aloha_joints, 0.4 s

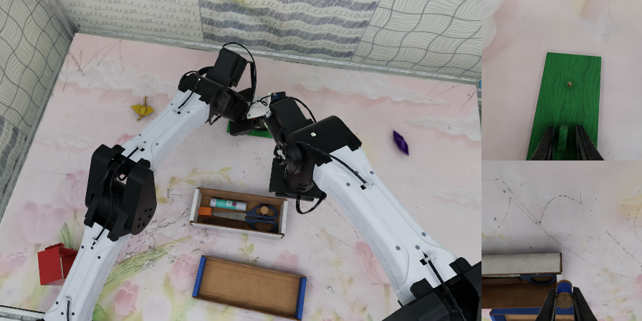R joints 34 123 109 -75 1 34, 352 -71 103, 2 -1 -100, -1 -100 1, 17. L joints -20 156 138 -46 31 55, 540 7 18, 16 -63 -76, -99 -15 -7, 24. Camera 150 12 767, 35 4 -94, 15 -99 1
[-0.351, 2.715, 2.413, -0.800, 0.533, 0.953, 0.27, 0.590, 2.150, 1.911, -1.317, 0.025, 0.599, 0.19]

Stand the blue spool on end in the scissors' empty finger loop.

[-0.341, 2.750, 2.459, -0.820, 0.594, 1.015, 0.28, 0.755, 2.102, 1.813, -1.291, -0.008, 0.758, 0.15]
